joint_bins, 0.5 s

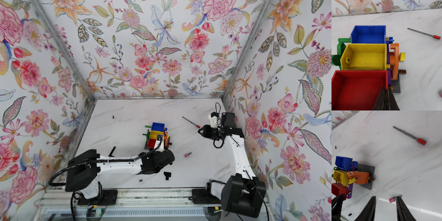R joints -12 71 57 -48 -32 5, 300 -277 189, 50 43 -75, 0 -86 -50, 31. L joints -72 100 59 -13 -49 -46, 245 -35 128, 84 -13 -53, -16 -99 -1, 3. Camera -120 -61 901, 64 0 -77, -1 -100 0

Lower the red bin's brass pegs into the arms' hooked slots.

128 128 128 128 128 128 85 128 128 127 129 128 128 0
